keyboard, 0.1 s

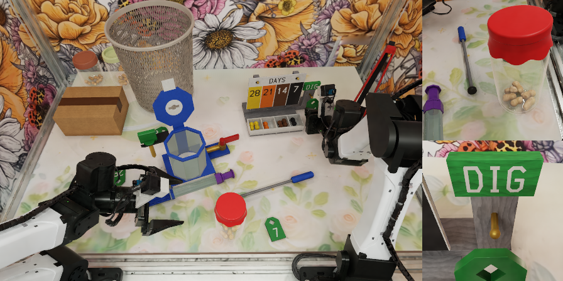R 302 664 611, -11 36 93, 99 1 11, 37. L -98 596 275, 93 34 11, 7 14 -99, 95. Camera 721, -3 80 60, 100 3 0

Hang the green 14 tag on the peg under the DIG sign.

R> f1 x5
